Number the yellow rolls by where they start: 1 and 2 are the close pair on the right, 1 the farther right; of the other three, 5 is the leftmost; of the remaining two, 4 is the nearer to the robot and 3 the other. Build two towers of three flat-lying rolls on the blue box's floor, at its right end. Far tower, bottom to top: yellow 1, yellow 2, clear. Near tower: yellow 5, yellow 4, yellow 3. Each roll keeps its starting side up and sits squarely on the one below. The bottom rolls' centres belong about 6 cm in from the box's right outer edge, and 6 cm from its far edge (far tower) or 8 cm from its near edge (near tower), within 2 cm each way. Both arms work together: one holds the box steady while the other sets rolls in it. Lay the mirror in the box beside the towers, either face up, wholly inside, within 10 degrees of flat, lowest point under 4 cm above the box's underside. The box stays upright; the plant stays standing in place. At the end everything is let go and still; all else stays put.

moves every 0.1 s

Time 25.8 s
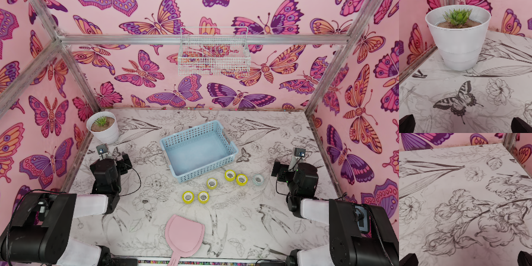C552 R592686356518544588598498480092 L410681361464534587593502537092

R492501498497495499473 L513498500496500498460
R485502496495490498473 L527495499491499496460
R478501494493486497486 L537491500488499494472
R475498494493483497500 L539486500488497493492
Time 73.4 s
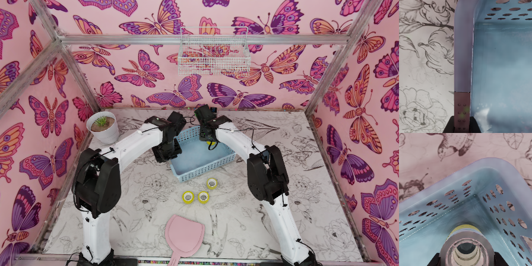C552 R515691395506585553599499490045 L468686361491598518590500543012

R500500499500500500522
R500500499500500500517
R500497501
R499496501
R499496501
R499485502503500501500
R499474503504500503500
R497465500506499504500
R496455497507498504500
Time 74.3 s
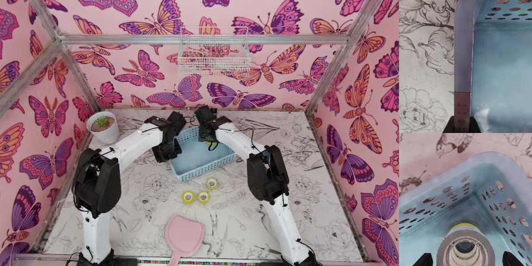C552 R515691394506585552599499490065 L468686361491598518590500543012

R495453487506493504500
R495455479505489503500
R493464467503483501500
R490471461502478500500
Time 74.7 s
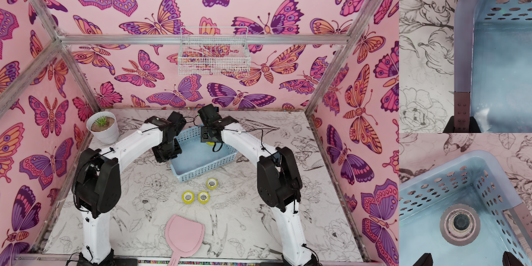C552 R516683387501585553600499499065 L468686361491598518590500543012

R487475457501475500500
R486474457500474501500
R486473459501474501500
R487473458501474501500
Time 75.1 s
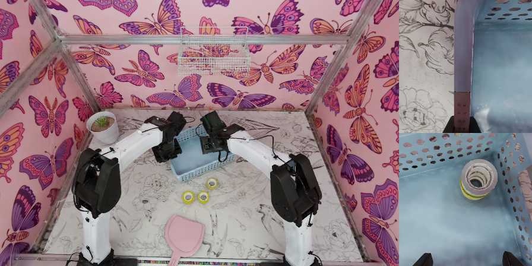C552 R515681374492587549598498519065 L468686361491598518590500543012

R488476456500474500500
R488478454499473500500
R488480453499474500500
R490482451498474499500
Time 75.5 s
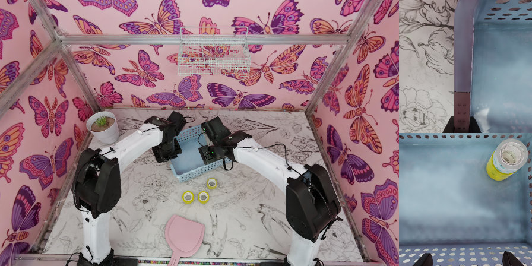C552 R512676360480588544589498545065 L468686361491598518590500543012

R490487449498475499500
R489491449497476499500
R488498449497478499500
R486502451497480499500
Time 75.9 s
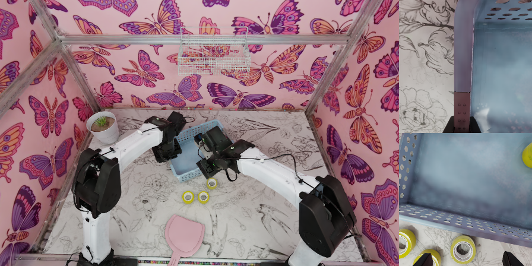C552 R509676345474590536577498563065 L468686361491598518590500543012

R484506453498482499500
R481508457498484500500
R477511463499485501500
R475511470499486502500
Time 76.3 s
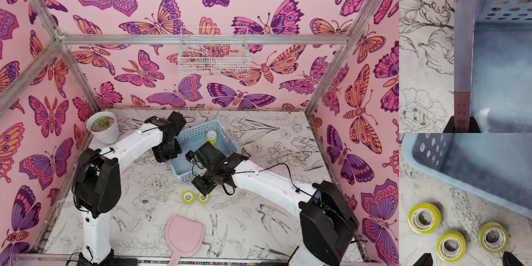C552 R503682332471592527566498575065 L468686361491598518590500543012

R479506480500489502500
R480506486500491502500
R482510489499492501500
R483514489498492500500
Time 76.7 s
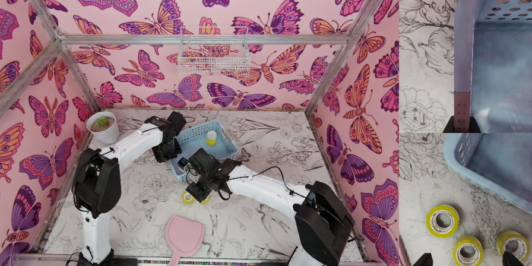C552 R498684328469592525559498580065 L468686361491598518590500543012

R484513489498492500500
R486509490499493501500
R487506492499494501500
R488505492499494501500
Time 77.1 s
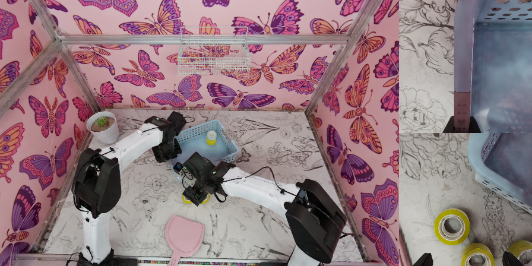C552 R495688327468592523555498583065 L468686361491598518590500543012

R490506492499495501500
R489506492499495501500
R489505493499495501500
R492505493498496501500
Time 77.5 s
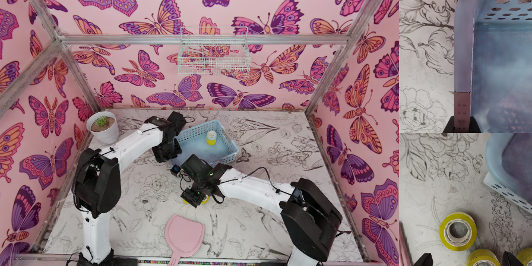C552 R493689326467592522553499585065 L468686361491598518590500543012

R494503494498497500500
R495500495
R495499496
R495499496
R495499496
R496498497
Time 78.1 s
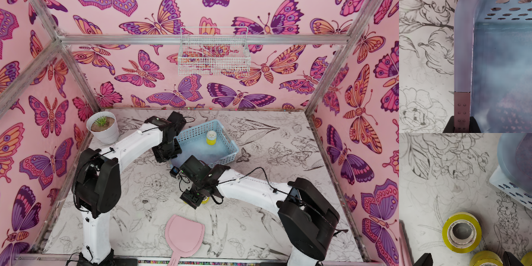C552 R492691325467592520551499586065 L468686361491598518590500543012

R497497498
R498497500
R499497500
hold
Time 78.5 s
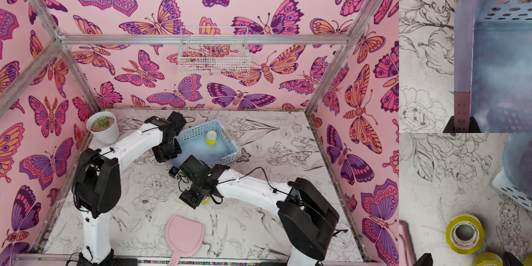C552 R491690325466592520551500586065 L468686361491598518590500543012

hold
hold
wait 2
R498508501
R497516501
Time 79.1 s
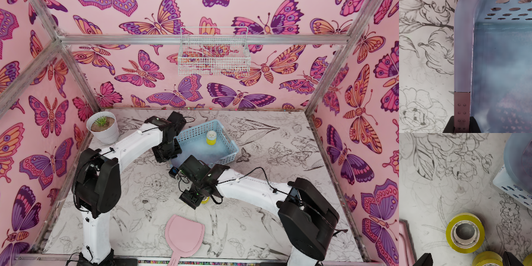C552 R491690324467592519550500586065 L468686361491598518590500543012

R496521501
R497523501
R499522500
R500519500
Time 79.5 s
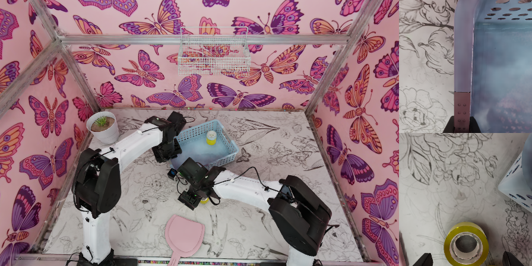C552 R490694325466592519550500587065 L468686361491598518590500543012

R501518499
R501517499
R502518499
R502518499
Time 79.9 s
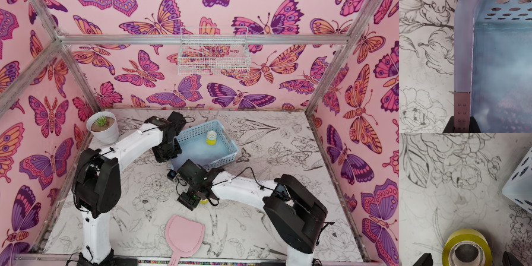C552 R488698326466592520550500587065 L468686361491598518590500543012

R503515498
R504512498
R504510498
R505510497
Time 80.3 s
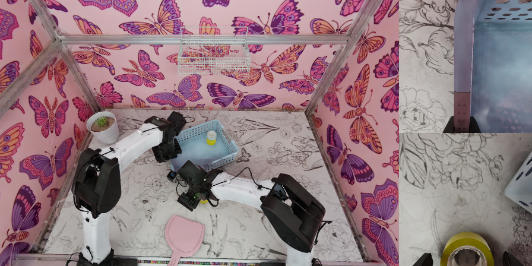C552 R488699325466592520550500587065 L468686361491598518590500543012

R505508498
R503505499
hold
hold
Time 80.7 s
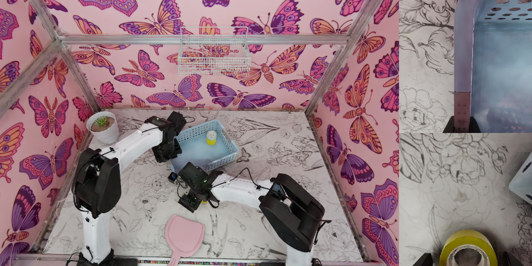C552 R489701325466592519550500587065 L468686361491598518590500543012

hold
hold
hold
R501500500500501500464
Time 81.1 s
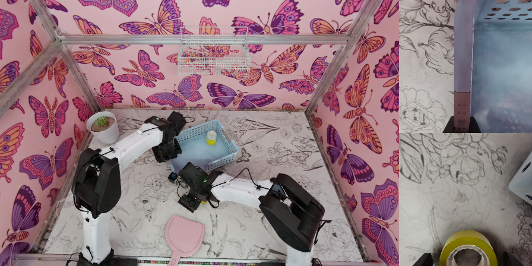C552 R489701325466592519550500587058 L468686361491598518590500543012

R501500500500500500464
R501500500500500500481
R500500500500500500485
R500500500500500500485
R500500500500500500485
R500486498
R499473496
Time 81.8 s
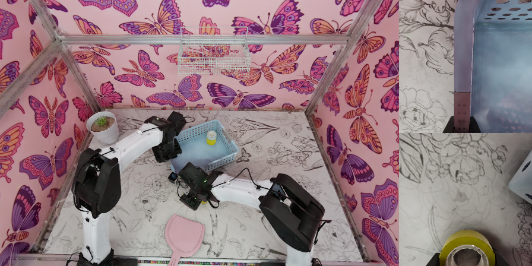C552 R489701325467592519550500586046 L468686361491598518590500543012

R504460496
R508447498501501501490
R515432504502502503490
R522424508503502503490
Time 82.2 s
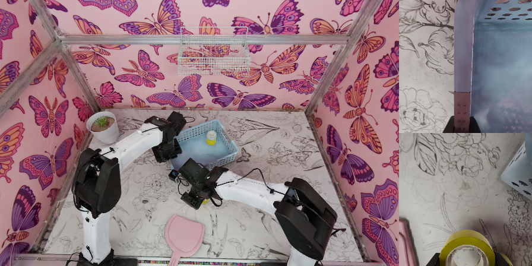C552 R492690323467593519551501586046 L468686361491598518590500543012

R527431512502505502490
R529441516501507501490
R528456521500511499490
R527464525499515499490
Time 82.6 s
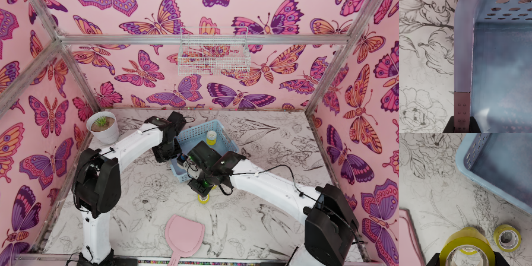C552 R499674329468592523558500581046 L468686361491598518590500543012

R526470532500519500490
R525474537500522500490
R523482541501522500490
R520489543500521500490
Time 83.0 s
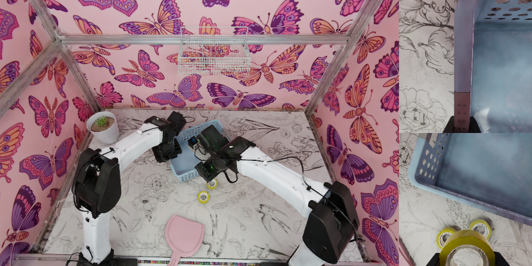C552 R506669340473592529573500568046 L468686361491598518590500543012

R519498544500518500490
R518502545500516500490
R517502545501514500490
R515501546502512501490
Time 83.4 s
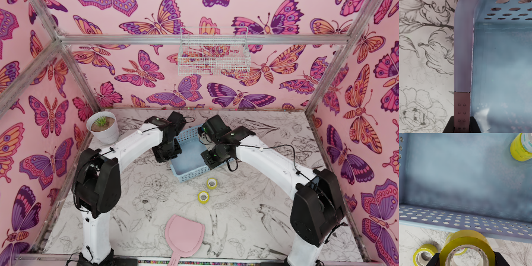C552 R513672352480593530584500555046 L468686361491598518590500543012

R514499546503512501490
R513498545503511501490
R509495535503508502490
R508494530503507502490
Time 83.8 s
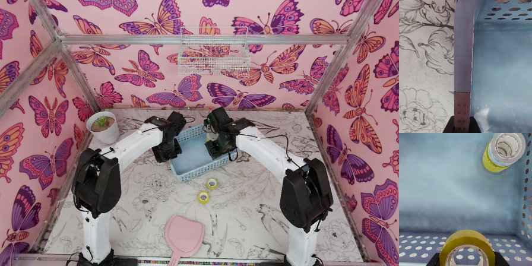C552 R517675363483593532589500546046 L468686361491598518590500543012

R507494525503506501490
R506493526503506501490
R507495524503506501490
R507495520502505501490
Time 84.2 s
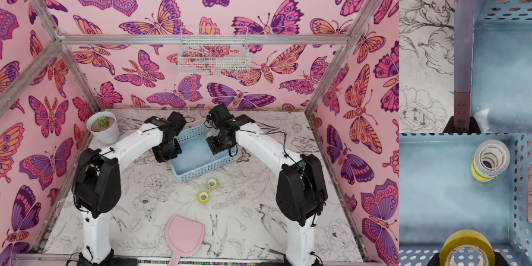C552 R519677369484593534591500542046 L468686361491598518590500543012

R507494517502505501490
R505493517502504501490
R505493516502504501490
R506494515502504500490
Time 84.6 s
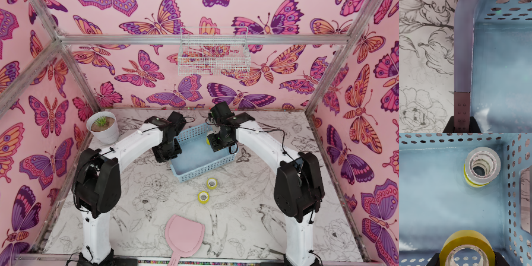C552 R519677372485593535592501539046 L468686361491598518590500543012

R506495514502504500490
R506494511502503500490
R504493509
R504491508
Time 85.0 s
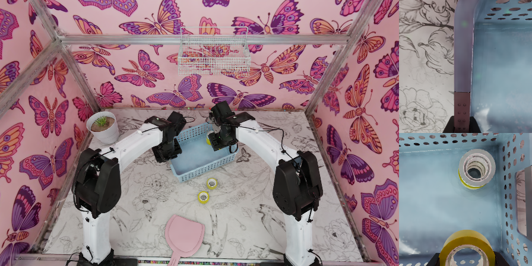C552 R520678374485593535593500538046 L468686361491598518590500543012

R503491508
R503491508
R503492508
R503493506
R503497503
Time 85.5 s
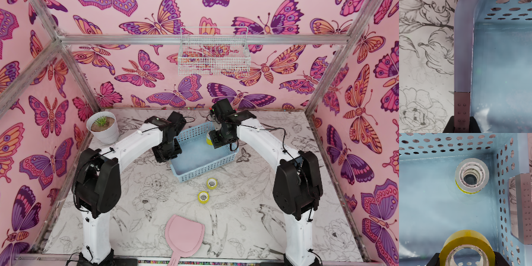C552 R521676375485592537593500537046 L468686361491598518590500543012

hold
hold
hold
hold
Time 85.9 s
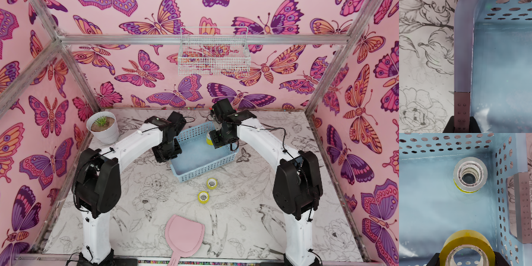C552 R521676375486592537593500536046 L468686361491598518590500543012

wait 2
R497511503501500501490
R495522506502500501490
R494533509503500502490
R493542508503499502490
R494542508503499502490
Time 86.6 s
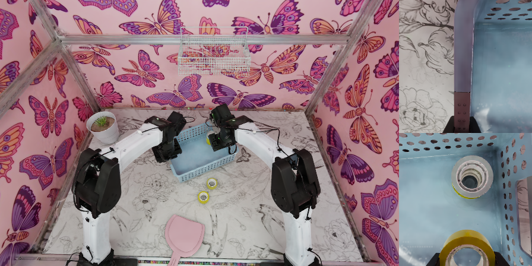C552 R520683377485591538593500536046 L468686361491598518590500543012

R495536508503499502490
R495527509503499502490
R496519507503499502490
R499517504501499501490
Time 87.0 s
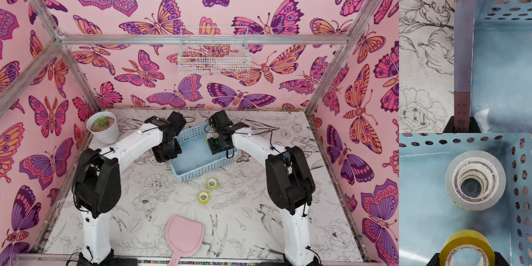C552 R519692380484591539593500536046 L468686361491598518590500543012

R502517500
R503518498498499499490
R503519496497499499490
R502518496497499499490
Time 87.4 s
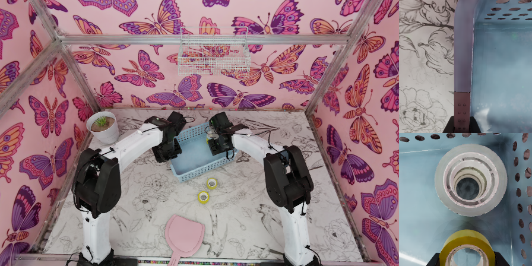C552 R520696380485591539593500535046 L468686361491598518590500543012

R502516496497499499490
R502515496
R502513497
R502510497
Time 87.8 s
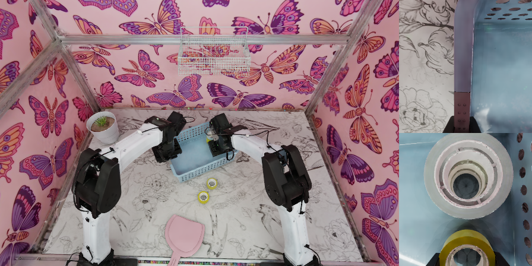C552 R521698380486592537594500535046 L468686361491598518590500543012

R501509496
R501508496
R501509495
R501509495
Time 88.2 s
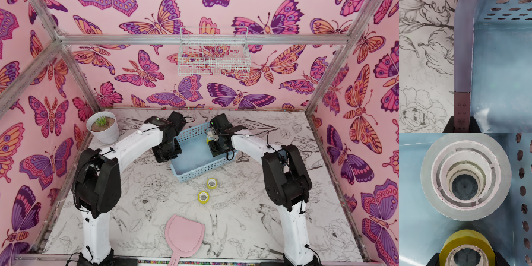C552 R521699380486592538594500535046 L468686361491598518590500543012

R501508495
R500504498
hold
hold
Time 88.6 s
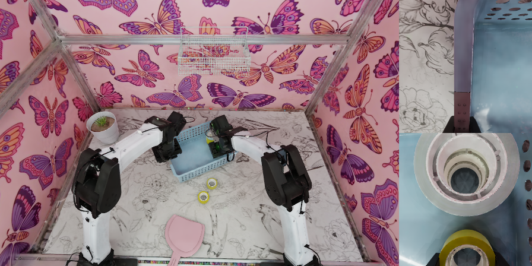C552 R521700379486592537593500536046 L468686361491598518590500543012

hold
hold
hold
R500501499499500500516
R500500499499500500516
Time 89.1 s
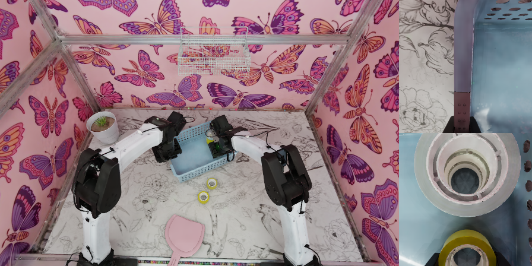C552 R521700379486592537593500536054 L468686361491598518590500543012

R500500499499500500512
hold
hold
hold
R499488502502500501500
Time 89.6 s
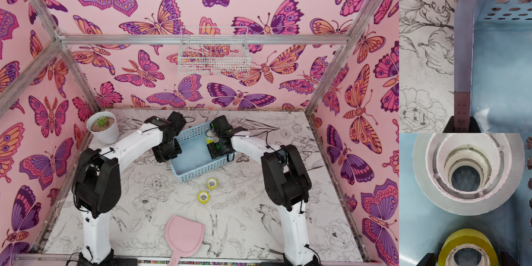C552 R521701379486592536593500536060 L468686361491598518590500543012

R498476504505500502500
R495463502507500503500
R492451499509500504500
R487440481508500504500
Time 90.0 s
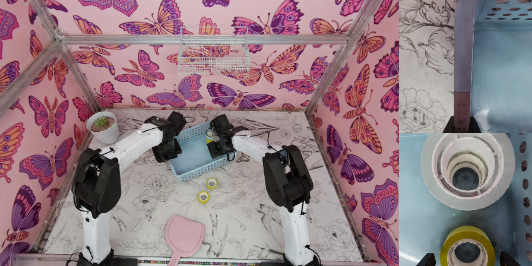C552 R521697379485591538593500536060 L468686361491598518590500543012

R485435464506500503500
R481440448503500501500
R480448441500500499500
R487461445
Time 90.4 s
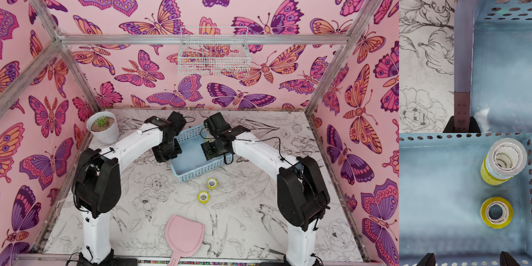C552 R513680365481590540592501540060 L468686361491598518590500543012

R494471449498503498500
R499483452498504497500
R499490453499504498500
R499499454499504498500
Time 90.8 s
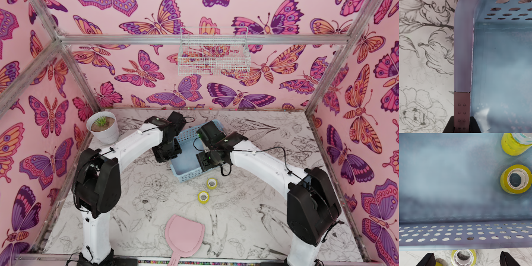C552 R510677350484592535592501540060 L468686361491598518590500543012

R498504456500503499500
R497507461502503500500
R496509464503504501500
R494507469505504502500
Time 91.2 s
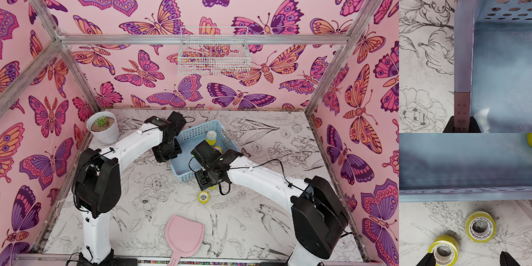C552 R509684335487594530591499541060 L468686361491598518590500543012

R494499481506504503500
R494497487507504504500
R494495491507504504500
R495496489507503504500
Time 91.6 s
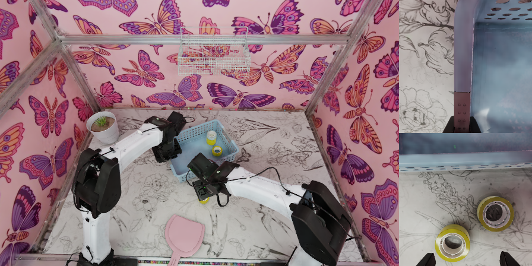C552 R507688329488594531592499540060 L468686361491598518590500543012

R494496490506503504500
R496494492506503504500
R496492495506503504500
R496492496506502503500
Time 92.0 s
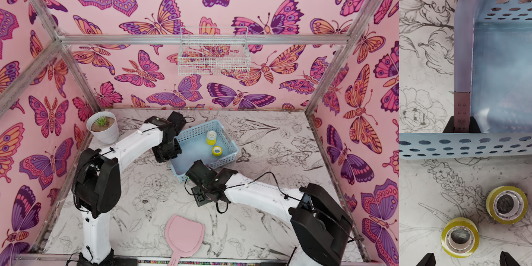C552 R506691325488594532592499539060 L468686361491598518590500543012

R496492496506502503500
R497493496505502503500
R498493495505502503500
R499491498505502503500
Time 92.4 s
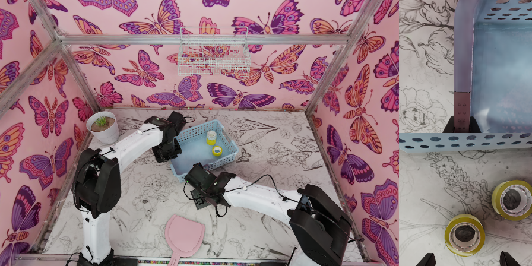C552 R506692323487594532592499539060 L468686361491598518590500543012

R498489500505502503500
R498488502505502503500
R498488502505502502500
R499488502505502502500
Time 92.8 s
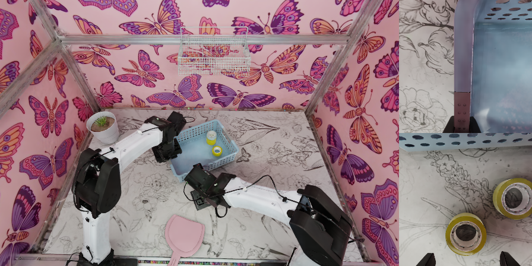C552 R505692323487594532592499539060 L468686361491598518590500543012

R499488502505501502500
R499489502504501502500
R500493501503501502500
hold
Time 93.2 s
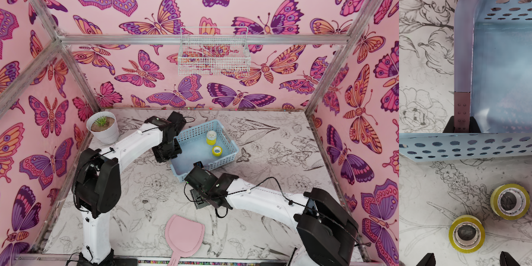C552 R505689323486592536593500538060 L468686361491598518590500543012

R501502499
hold
hold
hold
R499510501500500500505
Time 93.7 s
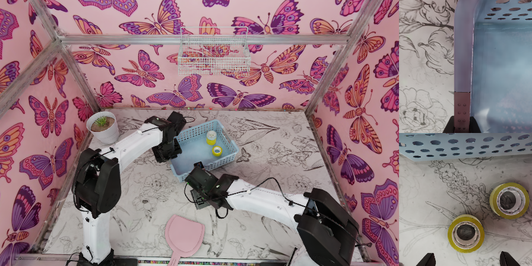C552 R505689323486592537593500537061 L468686361491598518590500543012

R498517502500500499505
R498522503
R498524503
R498523503
